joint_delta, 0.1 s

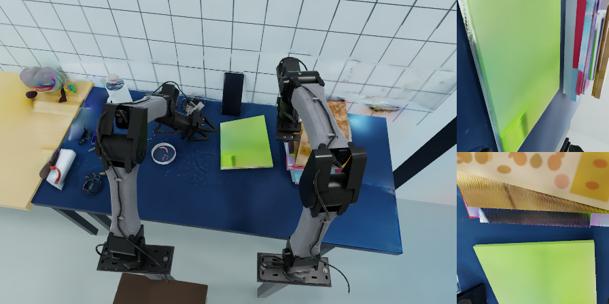R joints 9 104 99 -70 11 99, 391 -197 182, 26 -14 -96, -97 1 -26, 92. L joints -5 125 87 -40 60 -12, 419 52 77, 2 -87 -50, 0 -50 87, 52. Camera -145 -27 862, 53 1 -85, 6 -100 3

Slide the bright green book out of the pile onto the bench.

R504489505503495501500 L507457514431509514499
